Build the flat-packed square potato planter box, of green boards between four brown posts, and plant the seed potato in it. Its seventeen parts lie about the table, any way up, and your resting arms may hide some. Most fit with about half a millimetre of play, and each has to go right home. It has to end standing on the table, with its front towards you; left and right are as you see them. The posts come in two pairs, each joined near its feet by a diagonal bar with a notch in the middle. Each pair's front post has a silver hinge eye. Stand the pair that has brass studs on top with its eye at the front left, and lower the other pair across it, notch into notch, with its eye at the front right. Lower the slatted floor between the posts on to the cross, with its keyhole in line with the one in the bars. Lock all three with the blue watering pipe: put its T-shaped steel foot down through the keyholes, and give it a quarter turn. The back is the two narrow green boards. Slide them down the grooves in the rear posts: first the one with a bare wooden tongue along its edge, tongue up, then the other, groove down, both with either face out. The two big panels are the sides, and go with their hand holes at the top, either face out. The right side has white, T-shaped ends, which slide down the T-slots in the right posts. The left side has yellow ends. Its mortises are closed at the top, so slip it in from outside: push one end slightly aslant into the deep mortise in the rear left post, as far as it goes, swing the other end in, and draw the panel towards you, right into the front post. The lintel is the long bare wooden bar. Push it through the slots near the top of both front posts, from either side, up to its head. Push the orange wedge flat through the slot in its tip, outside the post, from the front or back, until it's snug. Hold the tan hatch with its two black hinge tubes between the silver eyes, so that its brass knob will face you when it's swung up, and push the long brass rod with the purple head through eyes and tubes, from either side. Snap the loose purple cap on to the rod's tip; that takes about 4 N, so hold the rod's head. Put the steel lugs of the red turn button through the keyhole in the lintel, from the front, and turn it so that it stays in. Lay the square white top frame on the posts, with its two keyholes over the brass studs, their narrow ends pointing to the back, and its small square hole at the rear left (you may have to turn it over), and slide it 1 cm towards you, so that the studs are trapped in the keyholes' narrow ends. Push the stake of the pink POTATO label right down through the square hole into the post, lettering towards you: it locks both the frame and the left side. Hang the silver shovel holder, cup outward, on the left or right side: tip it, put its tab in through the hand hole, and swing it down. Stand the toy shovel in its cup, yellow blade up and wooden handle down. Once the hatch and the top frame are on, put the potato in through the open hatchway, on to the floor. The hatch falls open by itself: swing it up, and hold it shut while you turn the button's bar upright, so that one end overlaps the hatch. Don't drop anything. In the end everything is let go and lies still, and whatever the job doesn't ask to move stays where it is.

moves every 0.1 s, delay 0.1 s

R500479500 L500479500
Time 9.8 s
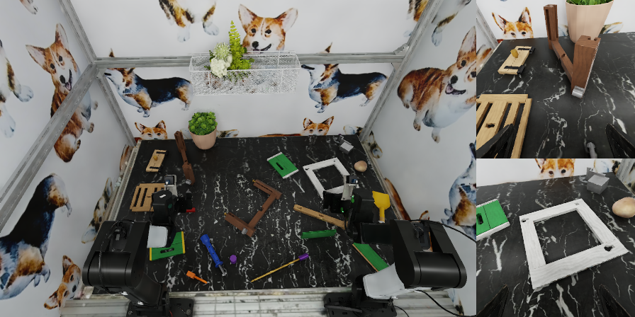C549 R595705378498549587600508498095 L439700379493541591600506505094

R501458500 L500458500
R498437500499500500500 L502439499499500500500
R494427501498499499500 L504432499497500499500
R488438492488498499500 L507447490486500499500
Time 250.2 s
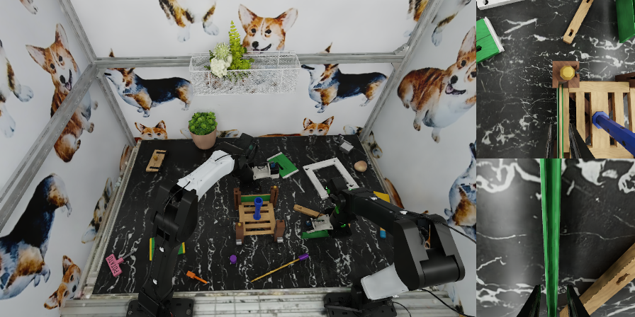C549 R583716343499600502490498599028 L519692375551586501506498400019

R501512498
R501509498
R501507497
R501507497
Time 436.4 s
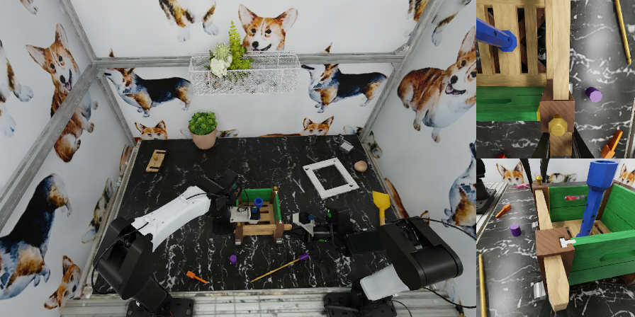C549 R539704338406531514515500599000 L494695337525597499504498400018

hold
hold
hold
hold
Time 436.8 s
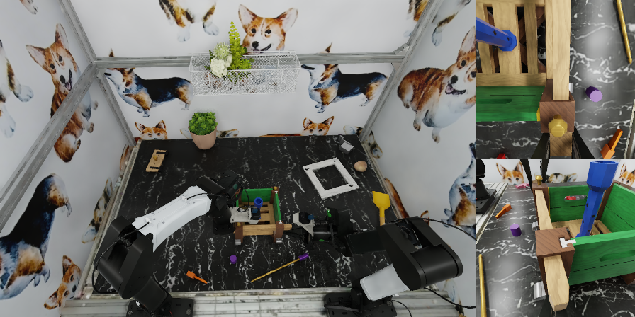C549 R539704338406531514515500599000 L494695337524597499504498400018

hold
L499501501500500500514
L500501501500500500511
L499501500500501500505
L496503497
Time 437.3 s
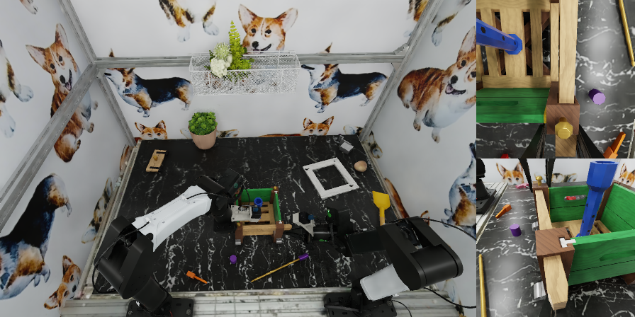C549 R539704338406531514515500599000 L495694338526597501504500400030

L496503496
L496503496
L497503496
L496503496
L497503496
L497503496
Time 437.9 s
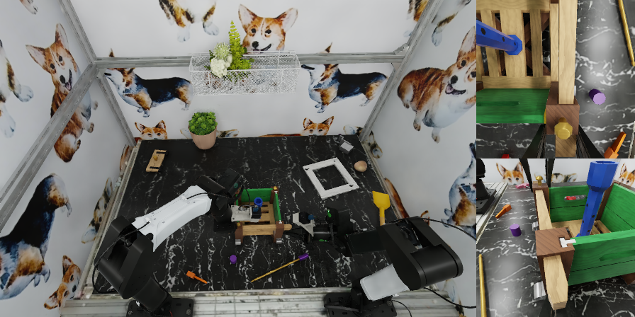C549 R539704338406531514515500599000 L495694338526597501503500400029

L498502496
L498501497
L499500498
hold
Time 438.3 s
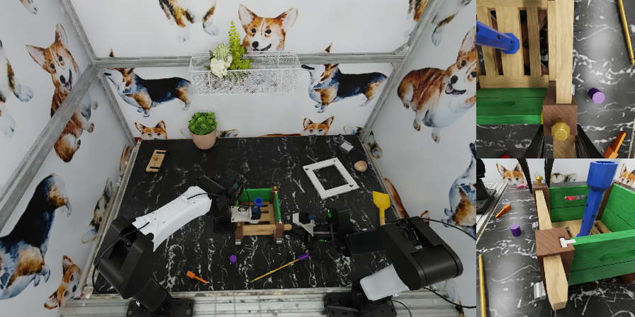C549 R539704338406531514515500599000 L494695337525597500503500400029

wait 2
R504498500 L496489500
R508497500 L493478500
R511496499 L491464495500500501500
R512497498 L490453493501501501500
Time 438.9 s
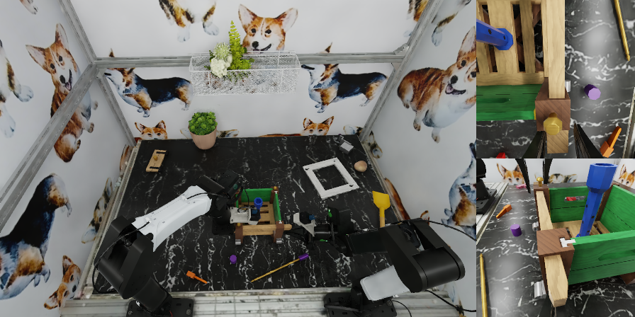C549 R540703339406531514515499599000 L493694336523597498502497400029

R508499496 L491459492
R507500495 L487475479501505506500
R507500495 L485492466500508512500
R507500496 L485499466500508513500
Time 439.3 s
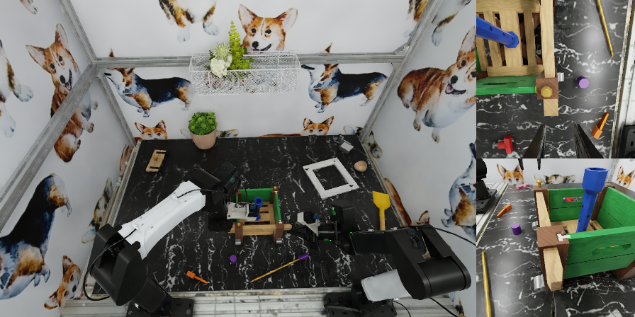C549 R542702339406531515515499599000 L491684333522598498500498400029

R507499496 L484508464501509514500
R507499496 L481514467502508515500
R507499497 L482516471503507514500
R507499496 L482518473504507513500
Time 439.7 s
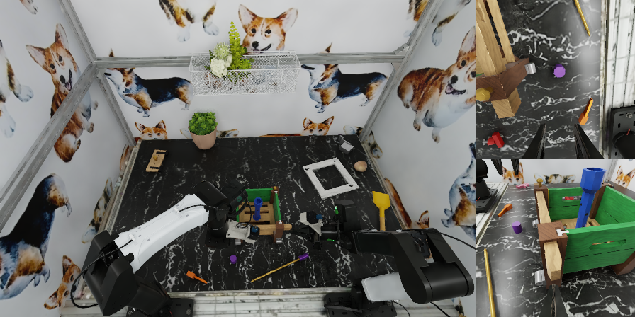C549 R545702338406531515515499599000 L488688320507600494487495401029

R507499495 L482521476505507513500
R506499495 L482521480506506511500
R504499496 L484521483508507511500
R502500496 L485519488509507509500
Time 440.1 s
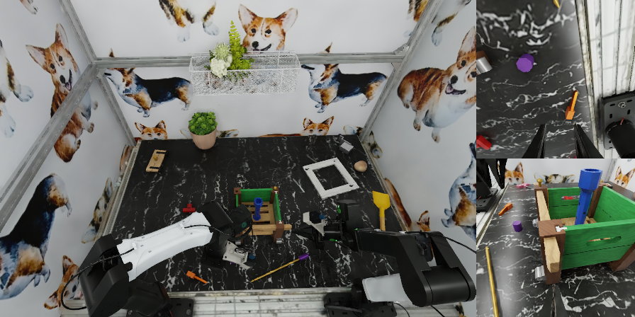C549 R546701338406531515515498599000 L482696310492599494477492403029

R501500497 L487517490509506508500
R501499498 L491512496508504505500
L492509499508503504500
L493506500508503503500
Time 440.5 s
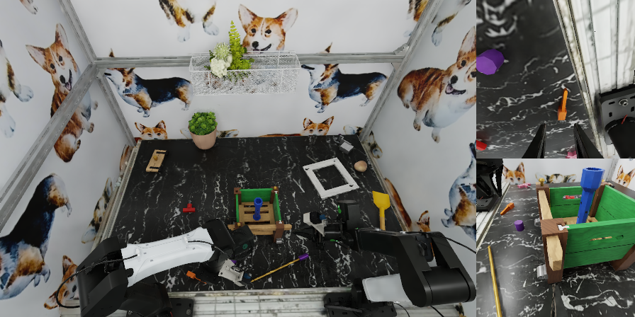C549 R547702338406531514514499599000 L478702304482598499469493405029

L492505499508503503500
L493504500507503502500
L494503501506502502500
L495503502506501501500
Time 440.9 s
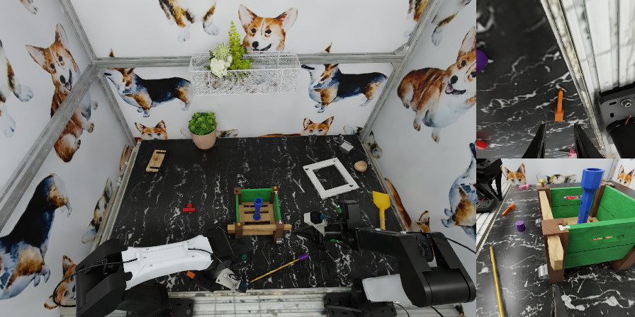C549 R547701337406531513514500599000 L475705302478597503464495407029

L495503501506502501500
L495503501506502502500
L496501502505501501500
L498499503505500500500
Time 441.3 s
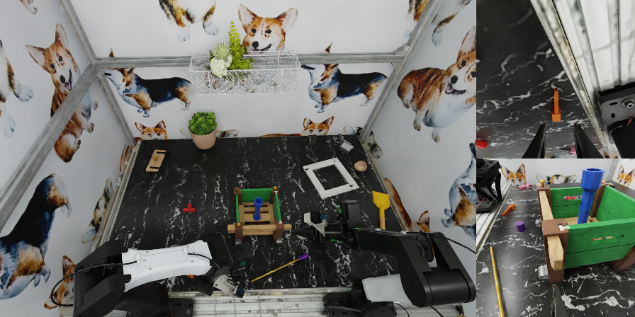C549 R547701337406531513514500599000 L473706301475597506461496408029

L499498504504499500500
L500498504504499499500
L500498504503499499500
L500498504503499499500
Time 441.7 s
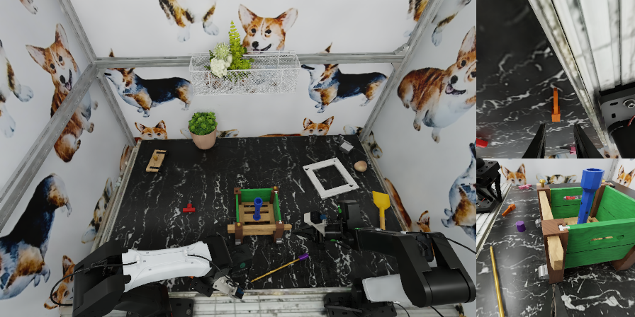C549 R547701337406531513514500599000 L473707301475597507461497408029

L500498503503499500500
L500499502
hold
hold
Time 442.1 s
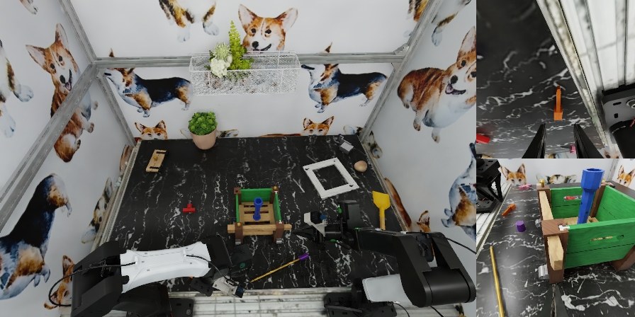C549 R547701337406531513514500599000 L473706301475596510461499408029

hold
hold
L497510501
L495519503
L494522503
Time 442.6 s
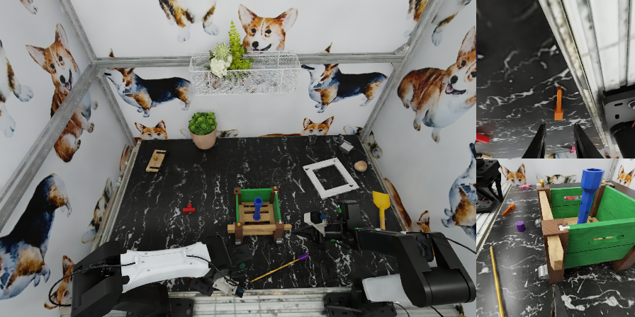C549 R547701337406531513514500599000 L472707301475596510462500408029

L496521504
L499518505500502498500
L499517505
L499515505
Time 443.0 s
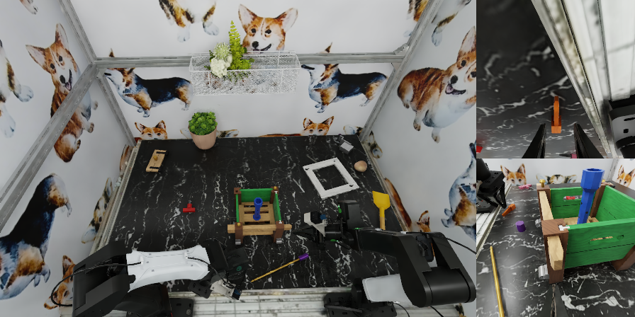C549 R547701337406531513514500599000 L470713301475596510461500408029

L500512504
L500512504
L499511503
L498512503
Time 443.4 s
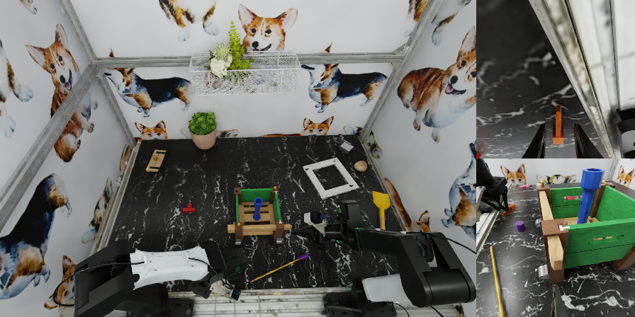C549 R547701337406531513514500599000 L470717302477597511460501408029

L497510503
L498507502
L499504502
L499503502
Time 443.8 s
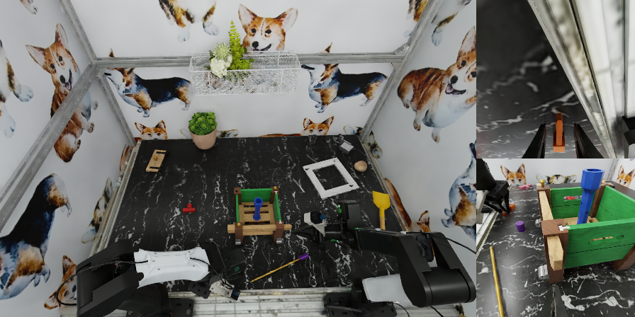C549 R547701337406531513514500599000 L470719302477597511460501408029

L498503501
L498502501
L498502500
L498501500
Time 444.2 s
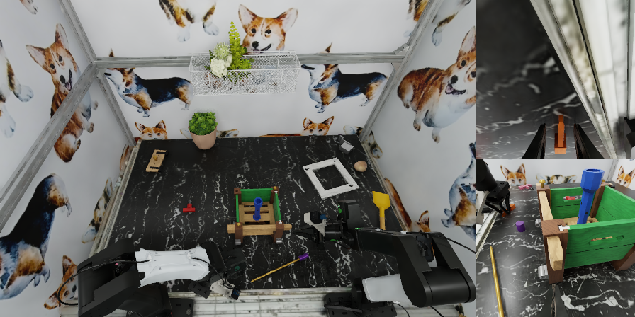C549 R547701337406531513514500599000 L470719303477597511460501408029

hold
hold
hold
L500500500500500501472
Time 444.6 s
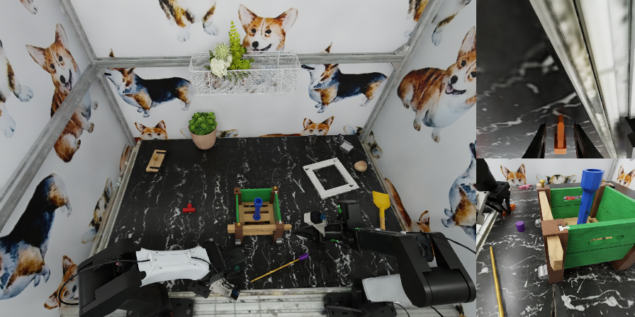C549 R547701337406531513514500599000 L469719303476597510460500408029

L500500500500500500472
L500496500500500500490
L500492500
L500478500
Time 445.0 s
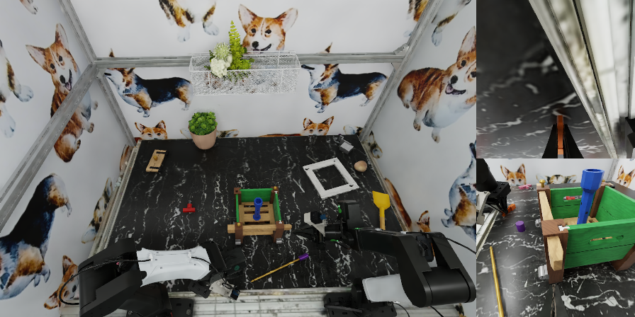C549 R547701337406531513514500599000 L469719303476597510460500408005

L500465500
L501467500
L499478499
L494491497499500503496
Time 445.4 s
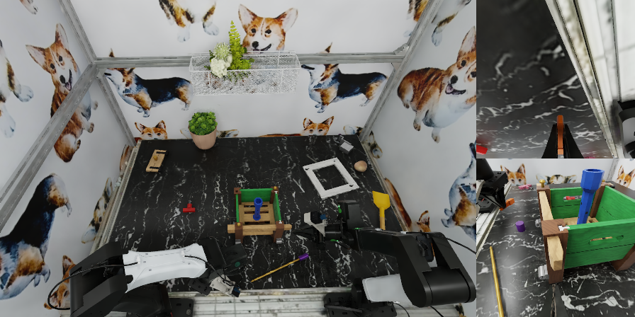C549 R547701337406531513514500599000 L471712303478597511460502409005

L495494497
L498495499
L499495499
L500495500
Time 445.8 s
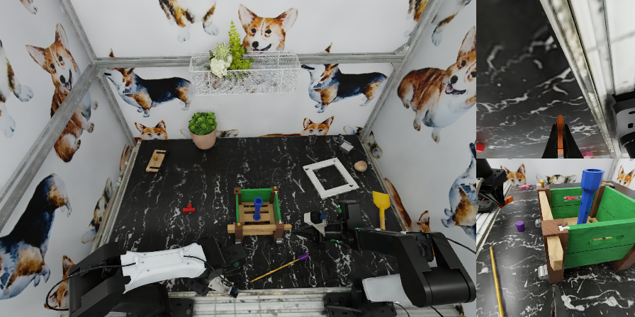C549 R547701337406531513514500599000 L469712303476596510460499408005

L502496501
L502497501
L502499500
L501500500
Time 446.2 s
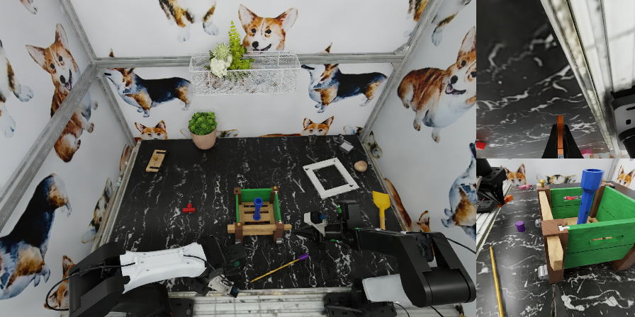C549 R547701337406531513514500599000 L469711303475596510460499409005

hold
L503486504499495496496
L506472508498491494496
L509460511496488491496
L506471506496492494496
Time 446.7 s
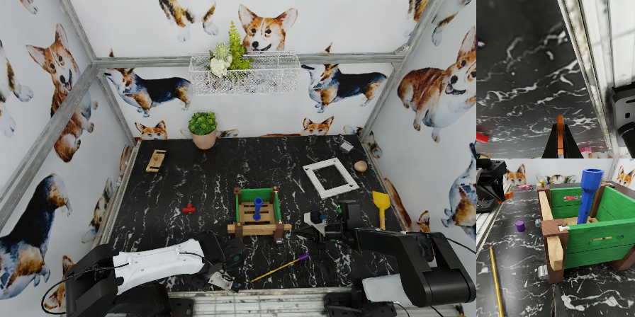C549 R547701337406531513514500599000 L471705305479597510464502407005

R506486497497504499515 L505472504492490493496
R512472495493507498515 L506470505490487492496
R505457493487512497518 L511462512489482487496
R495454490479515496507 L516462514489481485496
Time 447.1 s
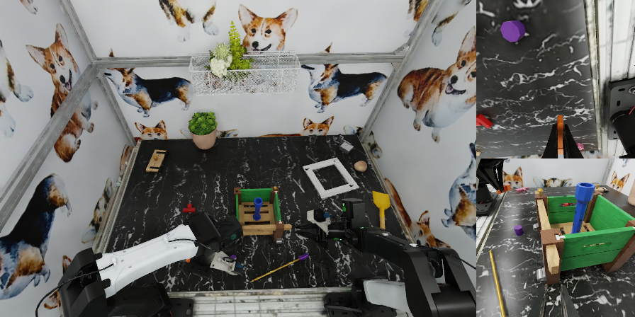C549 R549694338407530519518496598016 L473693310488599506479503402005

R485460487471518495509 L516468511487481485496
R482464491466522495506 L517472510486481485496
R481467497464525494506 L519473511487480484496
R481469501465528493500 L521473513488480483496
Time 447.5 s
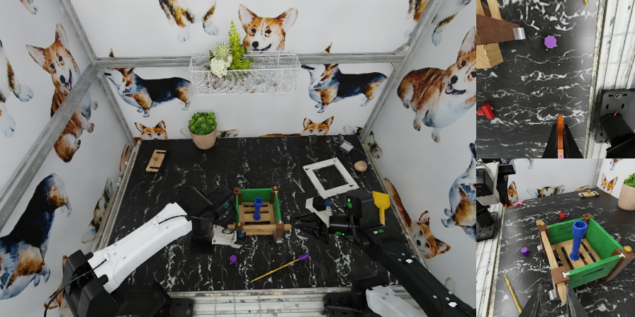C549 R543674334410535524529508596026 L477681317503600498500498400005

R480472505467529492507 L522474513488479482496
R480473507469531492506 L523475514488479482496
R481478511471531491500 L523477515488479482496
R482483512473530491500 L524479515488480482496
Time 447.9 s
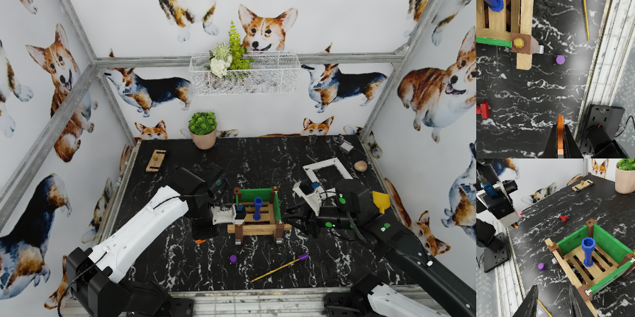C549 R532658332416546529545529585033 L482672323520598494520490403005

R490493513478526492500 L520484512490484485496
R487495512479525492500 L521485513491484485496
R483491510480524492500 L522483515491483484496
R482491509485519493500 L520486514492486486496
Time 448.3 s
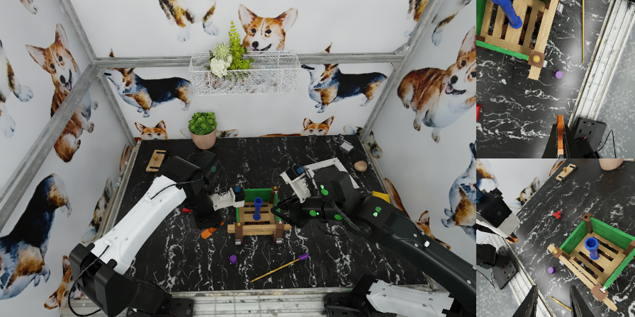C549 R525652334426559534563542566033 L486666328533594492534480408005

R479505512487518494500 L520486516493485485496
R478520514487518493500 L521486517493485484496
R476522514488516494500 L520486518494485485496
R484515512493512496500 L522483523494483483496
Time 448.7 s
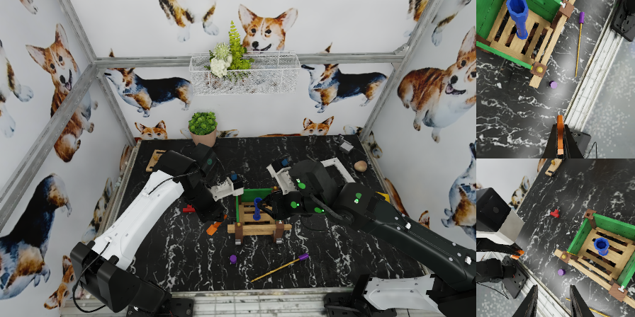C549 R516651335434567534573546550033 L488662330543590491545470416005

R496506509497509498500 L525482527494481481496
R501499506500506499500 L527481531493479479496
R500498504501504499500 L528480533493478478496
R500500504502503499500 L529481534494478477496
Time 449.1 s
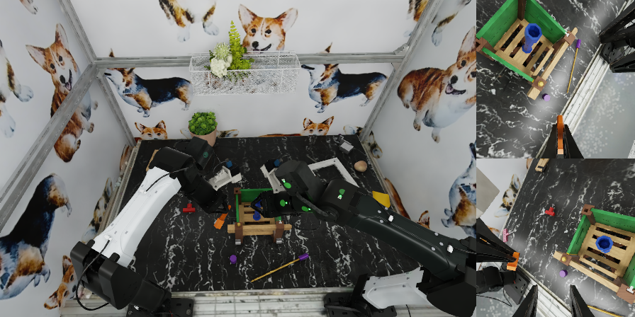C549 R513654337438570534577547543033 L492658336555583496556459428005

R500501503501503499500 L529481534494477477496
R499501503 L528485534495478477496
R499501502 L525489531495479479496
R499501502 L520488527498484481496
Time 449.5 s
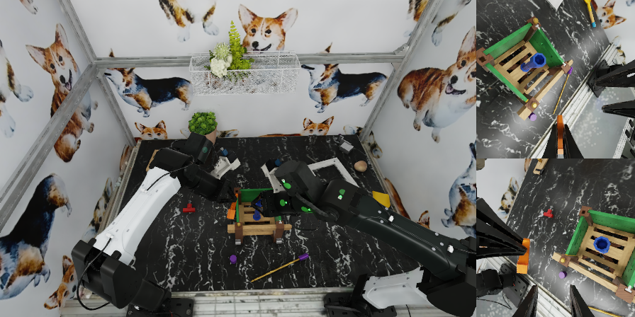C549 R513654337439570537578547541033 L498655343567574504564445446005

L517489523500487483496
L516491520502490485496
L514494518502492487496
L513494517503494488496
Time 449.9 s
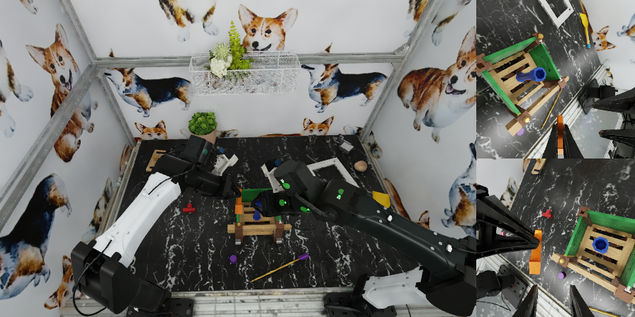C549 R513654338440571537579546541033 L501656347573568511565436459005

L513494515503495488496
L513494513504496489496
L513493512504496489496
L512491511505498490496
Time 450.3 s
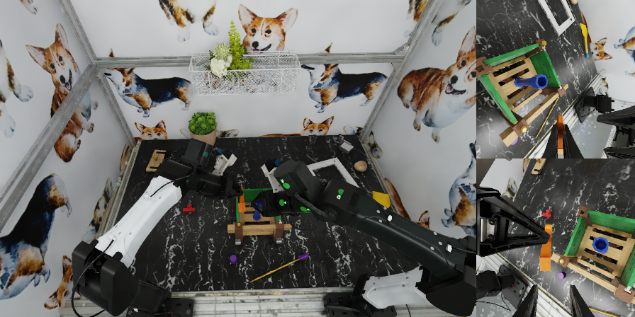C549 R513654338440571537579546541033 L502658350575565515565432466005

L510490509505500492496
L509489507506501493496
L508490505506502493496
L508490505505502494496
